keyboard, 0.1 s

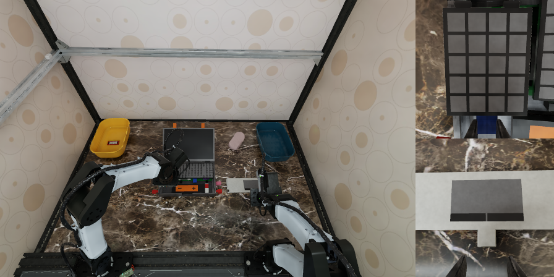R 234 828 383, -2 86 51, 100 1 2, 40. L -168 827 444, -13 95 30, 99 13 2, 17. Camera 875, 2 76 65, 100 -2 0

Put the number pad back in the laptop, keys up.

L> x15
